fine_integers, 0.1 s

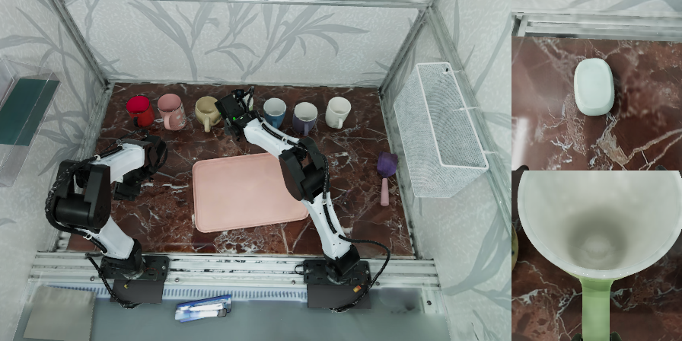R 499 5 77, 64 1 -77, 2 -100 1, 13. L 240 386 76, -4 70 -71, 100 6 0, 74. Camera -163 -46 989, 46 -1 -89, 2 -100 2
49863,514,7717,-29563,-277,-10619,1309,23957,38619,7626,-17038,-18060,-6964,7367

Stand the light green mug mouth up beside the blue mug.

48577,48,9206,-29714,-338,-10389,0,23997,38611,7683,-17045,-17996,-7024,7222
